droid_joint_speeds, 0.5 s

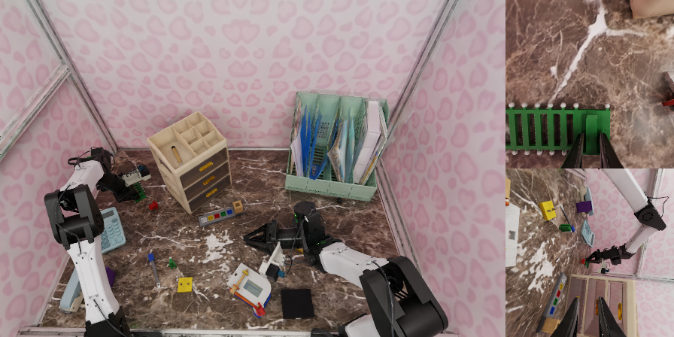R joints 25 84 33 23 -59 -109, 243 -35 164, 5 97 -24, 11 24 97, 22. L joints 19 141 116 -59 19 72, 490 411 20, 20 -28 -94, -82 -58 0, 19. Camera -103 -57 912, 63 2 -77, 1 -100 -1

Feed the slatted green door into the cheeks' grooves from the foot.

[0.00, 0.00, 0.00, 0.00, 0.00, 0.00, 0.76, 0.00, 0.00, -0.01, 0.01, 0.00, 0.00, 1.00]
